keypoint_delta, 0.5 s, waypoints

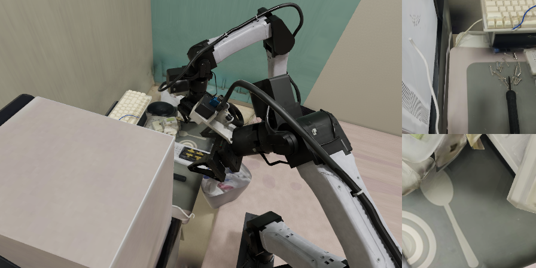R -19 612 677, -10 98 15, 65 -5 75, 77. L 3 407 338, -80 54 25, 29 -1 96, 92. Camera 722, 1 73 69, 100 -1 0

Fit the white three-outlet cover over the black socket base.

R501465561481495510515505486 L500500500
